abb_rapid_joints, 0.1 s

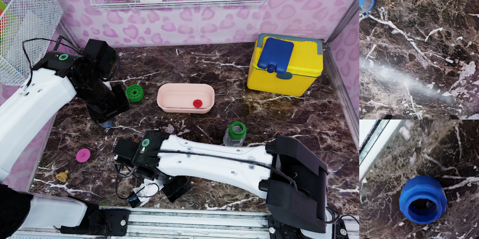R joints 73 120 97 -68 0 -57, 116 73 81, -1 -2 -100, 77 64 -2, 82. L joints -15 87 78 -71 0 -43, 288 224 174, 15 -4 -99, 45 -89 10, 44. Camera -4 -8 699, 46 9 -88, 4 -100 -8
T_ROB_R: MoveAbsJ [72.8,119.5,97.1,-68.3,0.1,-57.1], vmax, fine, tool0;
T_ROB_R: g_MoveTo 81.6;
T_ROB_L: MoveAbsJ [-15.4,87.3,78.4,-71.4,0.0,-42.6], vmax, fine, tool0;
T_ROB_L: g_MoveTo 44.4;

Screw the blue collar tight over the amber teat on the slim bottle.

T_ROB_R: MoveAbsJ [72.7,119.7,96.9,-67.9,0.0,-57.2], vmax, fine, tool0;
T_ROB_R: g_MoveTo 81.9;
T_ROB_L: g_MoveTo 45.6;
